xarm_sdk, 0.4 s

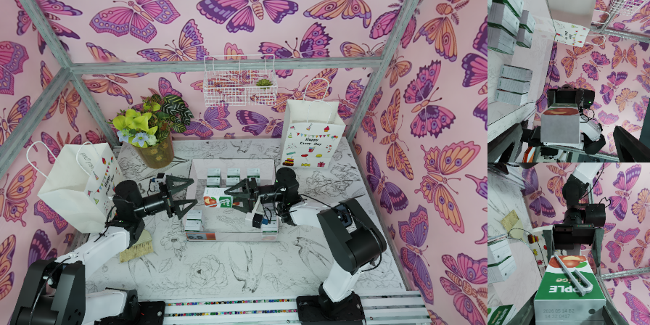R 276 -2 230, -10 100 1, 19 1 98, 49. L 300 114 236, 38 -92 -8, 17 -2 98, 92. Camera -133 -40 919, 62 -1 -78, -3 -100 -1
right.set_servo_cartesian([276.3, -2.1, 230.0, 89.3, -10.9, -174.2])
right.set_gripper_position(455)
left.set_servo_cartesian([300.3, 114.4, 235.7, 94.8, 8.8, 23.4])
left.set_gripper_position(846)

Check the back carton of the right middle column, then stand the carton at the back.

right.set_servo_cartesian([275.4, -3.1, 236.9, 88.7, -9.5, -174.4])
right.set_gripper_position(350)
left.set_servo_cartesian([300.2, 114.4, 235.8, 94.8, 8.8, 23.3])
